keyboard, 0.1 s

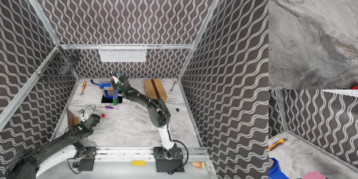R -170 630 598, -64 18 75, 76 0 65, 22. L -346 787 337, -36 58 73, 84 -13 52, 55. Camera 883, 0 79 62, 100 -1 0

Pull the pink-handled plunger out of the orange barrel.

R> x9 L> f6 s14 k2 q2 l1
